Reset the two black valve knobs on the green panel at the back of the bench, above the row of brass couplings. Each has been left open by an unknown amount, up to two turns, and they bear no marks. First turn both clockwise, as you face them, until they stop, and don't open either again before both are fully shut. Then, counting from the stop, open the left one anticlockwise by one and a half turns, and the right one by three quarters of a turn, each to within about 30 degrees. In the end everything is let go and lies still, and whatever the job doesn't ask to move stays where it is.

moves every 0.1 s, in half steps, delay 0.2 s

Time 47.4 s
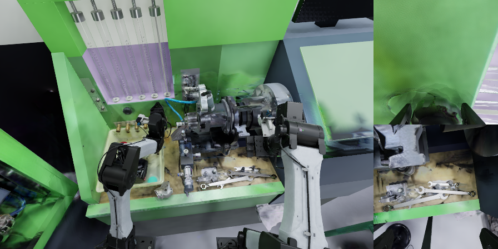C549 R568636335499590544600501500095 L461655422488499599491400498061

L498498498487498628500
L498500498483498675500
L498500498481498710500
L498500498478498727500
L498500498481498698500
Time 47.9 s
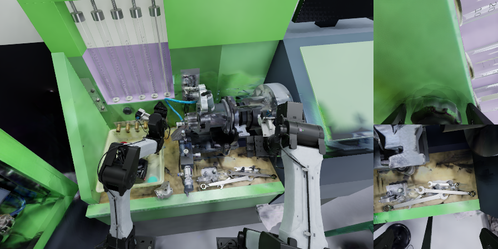C549 R568636335499590544600501500095 L461655422489498599544410503067

L496500499484498667500
L496500499488498622493
L498500498491498579493
L498500498496498535479
L498500498499498508483
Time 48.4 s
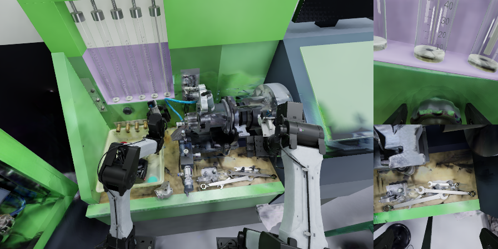C549 R568636335499590544600501500095 L459655422493498600599486506062

L496500499505498446491
L498500498508498393500
L498500498513500350500
L498500498515500327500
L498500498517500316507
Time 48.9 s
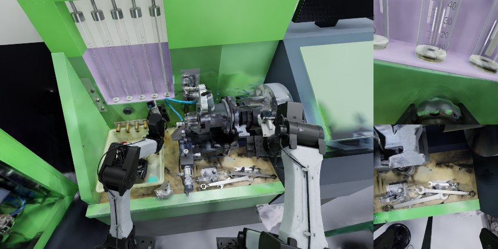C549 R568636335499590544600501500095 L459656422492498600595471507046

L498500498516498311500
L498500498516498331500
L498500498513498352500
L498500498509498389500
L498500498507498422500
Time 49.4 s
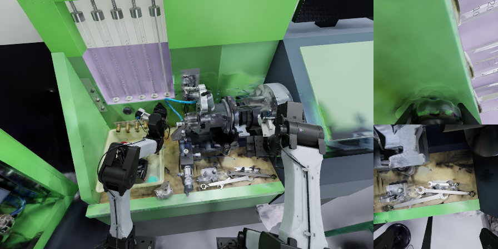C549 R568636335499590544600501500095 L461655422489498599528404501046

L498500498504498451521
L498500498502498467521
L498500498501498480513
L498500498502498487500
L498500498501498492500
